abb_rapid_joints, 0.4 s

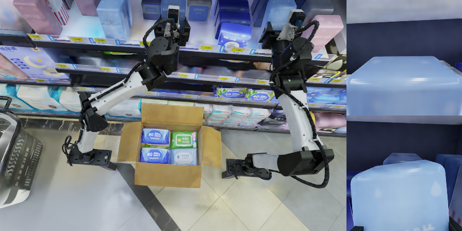R joints 8 77 81 4 9 -3, 441 -365 494, 99 -1 13, -2 -100 3, 72. L joints -57 123 130 13 -55 20, 418 10 508, 98 0 21, 1 -100 -4, 73. Camera -149 -21 966, 39 1 -92, 7 -100 2
T_ROB_R: MoveAbsJ [8.0,77.4,80.9,3.8,8.6,-3.2], vmax, fine, tool0;
T_ROB_R: g_MoveTo 72.3;
T_ROB_L: MoveAbsJ [-56.8,122.6,130.3,13.3,-55.1,19.7], vmax, fine, tool0;
T_ROB_L: g_MoveTo 72.8;

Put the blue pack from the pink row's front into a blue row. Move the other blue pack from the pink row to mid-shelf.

T_ROB_R: MoveAbsJ [6.9,83.0,85.8,10.0,6.7,-1.8], vmax, fine, tool0;
T_ROB_R: g_MoveTo 62.1;
T_ROB_L: MoveAbsJ [-57.5,122.9,129.1,12.5,-56.3,17.6], vmax, fine, tool0;
T_ROB_L: g_MoveTo 61.0;
